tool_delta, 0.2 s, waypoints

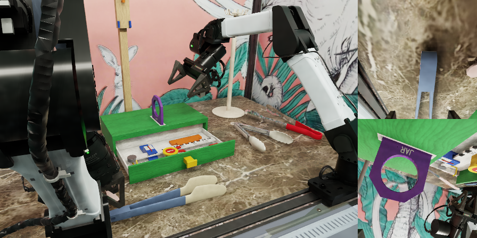R 6 229 814, -68 60 -42, 64 22 -73, 93. L -126 343 425, 32 94 9, -40 5 92, 47. Camera 410, 0 38 92, 100 0 0

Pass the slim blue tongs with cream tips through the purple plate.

R500500500501500499501 L498508525498500500499
